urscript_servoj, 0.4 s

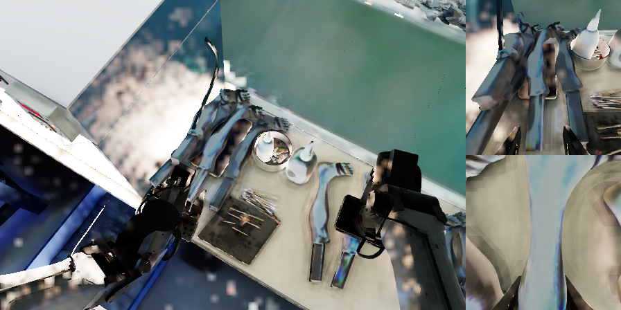R joints 14 121 87 -47 -1 7, 417 -125 30, 14 5 -99, 11 -99 -4, 40. L joints -18 75 11 31 -20 -9, 309 187 65, 85 7 -52, 5 -100 -6, 46. Camera 150 0 756, 35 20 -91, 50 -87 0
servoj([0.2386, 2.1196, 1.5190, -0.8229, -0.0188, 0.1300]) # right
rq_move(146) # right
servoj([-0.3164, 1.3020, 0.1838, 0.5330, -0.3407, -0.1535]) # left
rq_move(131) # left

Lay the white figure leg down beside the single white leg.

rq_move(255) # right
servoj([-0.3089, 1.3133, 0.1685, 0.5319, -0.3410, -0.1556]) # left
rq_move(133) # left
